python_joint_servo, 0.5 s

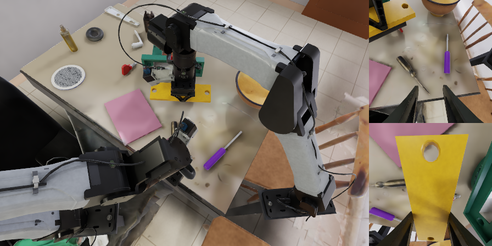R joints 43 135 129 -82 4 -40, 345 1 111, 8 -2 -100, 99 -11 8, 60. L joints -74 70 36 -16 -17 -25, 137 20 109, 46 -51 -73, -69 -72 6, 47. Camera -26 46 605, 46 -7 -89, -8 -100 4
right.servo_j([0.757, 2.350, 2.248, -1.430, 0.066, -0.703])
right.gripper.move(0.060)
left.servo_j([-1.287, 1.230, 0.626, -0.273, -0.299, -0.433])
left.gripper.move(0.047)

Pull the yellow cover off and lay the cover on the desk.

right.servo_j([0.723, 2.412, 2.185, -1.363, -0.025, -0.741])
right.gripper.move(0.020)
left.servo_j([-1.443, 1.457, 0.578, 0.141, -0.426, -0.360])
left.gripper.move(0.048)
